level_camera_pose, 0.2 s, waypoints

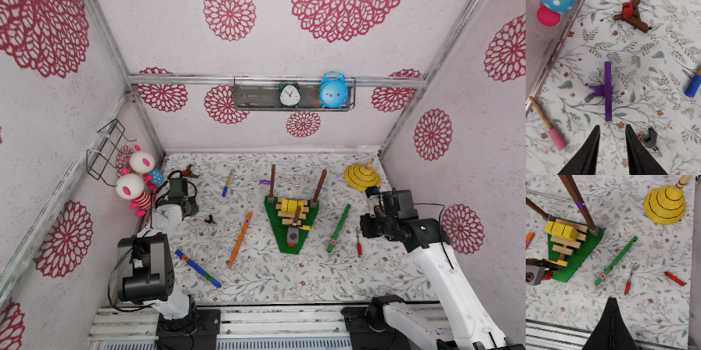R 345 699 352, -10 85 52, 99 3 15, 0. L -298 830 472, -20 86 47, 92 0 39, 35. Camera 909, 1 79 62, 100 -2 0
R586675338490585552599503515000 L425708368480586547592500539035

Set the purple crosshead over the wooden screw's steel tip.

R587676337493587549599499515000 L425709367479586546591501541034
